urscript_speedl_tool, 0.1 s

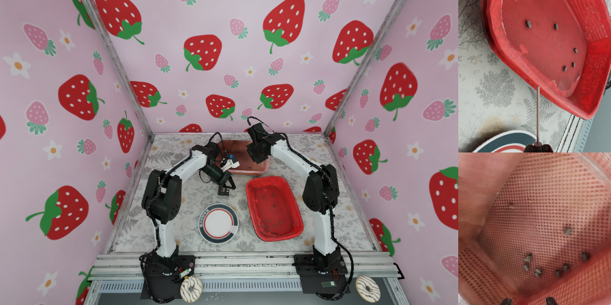R 115 741 585, -17 88 44, 50 46 -73, 22. L 16 747 409, 70 65 -28, 45 -71 -53, 4. Camera 878, 0 77 63, 100 0 0

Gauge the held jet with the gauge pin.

speedl(in_tool([-0.002, 0.003, -0.002, 0.00, 0.00, 0.00]), a=5) # right
rq_move(193) # right
speedl(in_tool([-0.001, -0.001, -0.005, -0.03, -0.01, -0.01]), a=5) # left
rq_move(255) # left
